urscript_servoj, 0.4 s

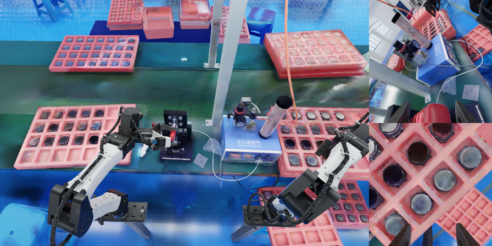R joints -49 73 65 -58 -2 -6, 196 -528 181, 29 -29 -91, -69 -73 1, 53. L joints -17 63 45 -14 60 72, 229 85 254, 14 -95 -27, -75 7 -66, 54. Camera -196 35 978, 56 2 -83, 3 -100 0
servoj([-0.8577, 1.2713, 1.1288, -1.0065, -0.0378, -0.0984]) # right
rq_move(111) # right
servoj([-0.3014, 1.1005, 0.7777, -0.2441, 1.0467, 1.2566]) # left
rq_move(107) # left

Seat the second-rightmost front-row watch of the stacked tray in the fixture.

servoj([-0.9910, 1.7263, 1.5329, -1.0347, -0.0080, -0.0796]) # right
rq_move(112) # right
servoj([-0.3057, 1.1253, 0.6294, -0.0191, 1.0161, 1.5396]) # left
rq_move(113) # left
